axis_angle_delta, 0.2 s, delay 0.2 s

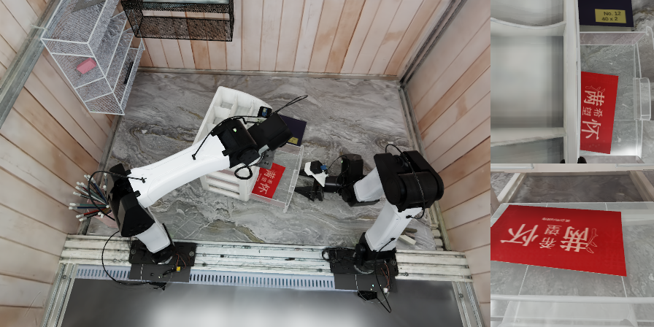R 253 -115 22, 20 93 -32, 97 -23 -3, 61. L 246 27 220, 50 -12 -86, -25 -97 -1, 5. Camera -166 42 934, 47 2 -88, 4 -100 0

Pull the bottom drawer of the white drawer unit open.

right position: 0.1 -1.8 0.4; rotation: 0.14 -0.67 -0.73 1.5; gripper: 4.3
left position: 0.0 0.1 -0.1; rotation: 0.53 0.71 -0.47 0.9; gripper: 0.0
